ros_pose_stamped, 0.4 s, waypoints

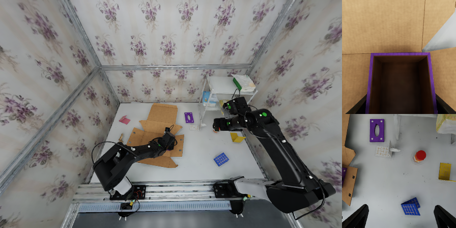R 285 -246 269, 46 1 -89, 0 -100 -1, 93. L 308 76 30, 62 -16 -77, -22 -98 2, 73. Camera -56 59 788, 64 -1 -77, -2 -100 1
right_pose: {position: {x: 0.2847, y: -0.2459, z: 0.2691}, orientation: {x: -0.972, y: 0.000, z: -0.237, w: 0.003}}
right_gripper: {position: 0.0934}
left_pose: {position: {x: 0.3083, y: 0.0759, z: 0.0301}, orientation: {x: 0.936, y: -0.100, z: 0.334, w: 0.049}}
left_gripper: {position: 0.0726}

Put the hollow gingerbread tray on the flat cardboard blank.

right_pose: {position: {x: 0.2846, y: -0.2457, z: 0.2689}, orientation: {x: -0.972, y: 0.000, z: -0.236, w: 0.003}}
left_pose: {position: {x: 0.3095, y: 0.0793, z: 0.0275}, orientation: {x: 0.936, y: -0.093, z: 0.336, w: 0.039}}
left_gripper: {position: 0.0694}
